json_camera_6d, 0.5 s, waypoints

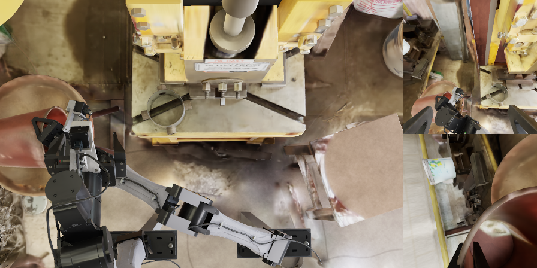R -434 -32 1257, -76 -53 37, 21 34 92, 12. L -213 10 894, -10 -77 63, 99 -3 11, 92. Camera 1365, 2 -8 -100
{"right": {"position": [-0.434, -0.032, 1.257], "rotation": [0.615, -0.775, 0.146, 0.210, 0.340, 0.917], "gripper": 0.012}, "left": {"position": [-0.213, 0.010, 0.894], "rotation": [0.065, -0.639, -0.766, 0.993, -0.032, 0.112], "gripper": 0.092}}

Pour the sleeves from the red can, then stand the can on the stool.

{"right": {"position": [-0.366, -0.019, 1.185], "rotation": [0.681, -0.733, 0.007, 0.388, 0.369, 0.844], "gripper": 0.000}, "left": {"position": [-0.213, 0.010, 0.893], "rotation": [0.062, -0.643, -0.763, 0.994, -0.030, 0.106], "gripper": 0.092}}
